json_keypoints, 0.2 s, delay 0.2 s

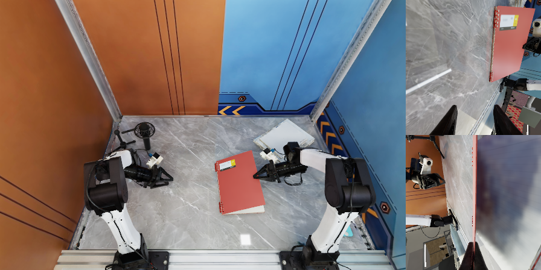R 310 -152 90, -4 89 -46, 3 -46 -89, 2. L 297 231 74, 2 -84 -54, 0 -54 84, 45. Camera -111 77 890, 63 0 -77, 0 -100 0
{"right": {"points": [314.1, -258.0, 145.7, 309.4, -146.7, 99.7, 310.1, -156.8, 80.4]}, "left": {"points": [294.9, 331.8, 139.4, 297.0, 213.5, 101.5, 296.9, 248.5, 47.2]}}

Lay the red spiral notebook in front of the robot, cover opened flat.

{"right": {"points": [303.5, -257.7, 151.8, 296.3, -148.3, 102.1, 297.3, -158.0, 84.6]}, "left": {"points": [294.9, 331.8, 139.3, 297.0, 213.5, 101.5, 297.0, 248.6, 47.1]}}
